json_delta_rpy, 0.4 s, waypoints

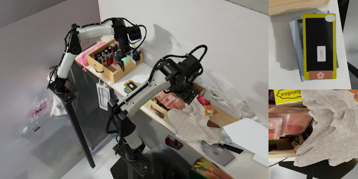R 269 -358 306, 47 -1 -88, -3 -100 0, 94. L 321 15 194, -9 -37 -92, -99 16 3, 90. Camera -293 -592 1014, 47 44 -77, 68 -73 0

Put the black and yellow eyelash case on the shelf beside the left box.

{"left": {"position": {"x": -17.6, "y": -34.7, "z": -101.8}, "rotation": {"roll": 1.9, "pitch": -0.9, "yaw": 0.8}, "grip": 0.94}}
